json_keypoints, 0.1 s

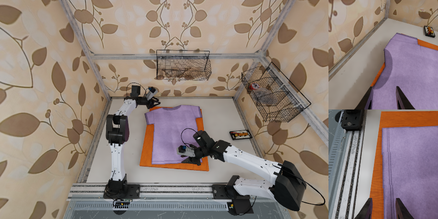R 143 -40 136, -5 70 -71, 100 1 -6, 31. L 543 114 182, 30 -87 -39, -92 -37 11, 32. Camera -124 60 913, 63 1 -78, 1 -100 -1
{"right": {"points": [149.8, -124.0, 221.5, 118.0, -40.3, 137.7, 169.0, -39.6, 134.6]}, "left": {"points": [507.1, 218.1, 229.5, 519.2, 104.3, 185.2, 566.7, 123.3, 179.3]}}

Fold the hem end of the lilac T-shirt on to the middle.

{"right": {"points": [145.0, -128.0, 266.1, 123.2, -41.3, 181.9, 175.0, -46.9, 178.9]}, "left": {"points": [483.1, 217.9, 250.9, 523.8, 116.9, 194.1, 561.9, 150.7, 185.0]}}
